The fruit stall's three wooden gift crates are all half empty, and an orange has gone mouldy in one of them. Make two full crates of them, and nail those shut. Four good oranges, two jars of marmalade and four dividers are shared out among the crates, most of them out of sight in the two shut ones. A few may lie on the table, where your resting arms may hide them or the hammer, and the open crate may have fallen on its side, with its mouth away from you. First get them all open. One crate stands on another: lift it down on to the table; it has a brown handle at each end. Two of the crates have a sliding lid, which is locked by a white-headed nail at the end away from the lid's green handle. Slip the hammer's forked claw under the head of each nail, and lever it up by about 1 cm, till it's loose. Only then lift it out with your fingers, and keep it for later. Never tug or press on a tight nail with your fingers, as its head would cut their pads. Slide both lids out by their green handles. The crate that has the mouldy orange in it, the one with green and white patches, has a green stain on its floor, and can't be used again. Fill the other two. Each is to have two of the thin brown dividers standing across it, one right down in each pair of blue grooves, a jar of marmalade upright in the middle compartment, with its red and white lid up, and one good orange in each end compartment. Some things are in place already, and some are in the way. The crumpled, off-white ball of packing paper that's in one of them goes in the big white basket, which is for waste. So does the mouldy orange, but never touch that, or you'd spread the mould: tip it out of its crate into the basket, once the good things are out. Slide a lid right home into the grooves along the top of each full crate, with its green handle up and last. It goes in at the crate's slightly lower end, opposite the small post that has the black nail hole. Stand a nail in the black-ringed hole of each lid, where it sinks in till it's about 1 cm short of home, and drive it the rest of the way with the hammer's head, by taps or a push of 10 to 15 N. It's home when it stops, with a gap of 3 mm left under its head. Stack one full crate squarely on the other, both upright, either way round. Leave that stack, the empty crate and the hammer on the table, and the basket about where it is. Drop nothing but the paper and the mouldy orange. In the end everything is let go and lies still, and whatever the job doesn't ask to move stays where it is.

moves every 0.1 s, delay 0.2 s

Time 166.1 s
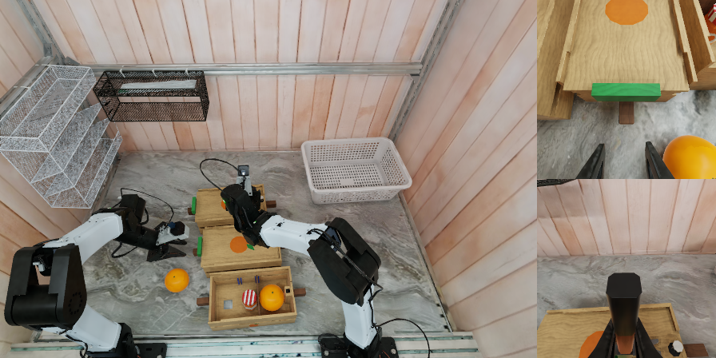C551 R476679390486533593599508512017 L438701345572569506510498400033

R516430479506507514490
R520431483508508514490
R526432478510508515490
R531444473510509515490
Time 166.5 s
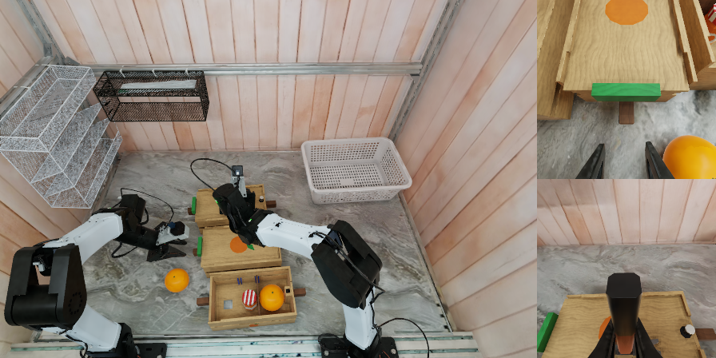C551 R474675384482539590598512515017 L438701345572569506510498400033

R536457466509509513490
R529460476509509512490
R529460478511510513490
R532463477511511514490
